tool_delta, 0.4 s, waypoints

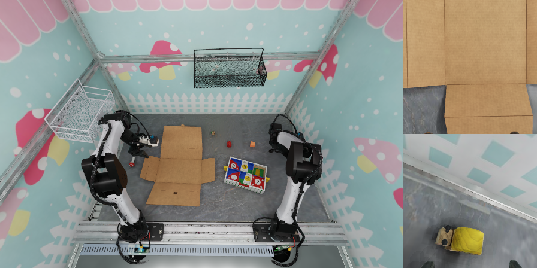R 517 836 470, 77 63 -6, 24 -38 -89, 57. L -279 730 432, 42 91 -2, -6 1 -100, 56. Camera 881, -1 80 59, 100 1 0

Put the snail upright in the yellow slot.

R516513483550466433501 L500500500500500501499
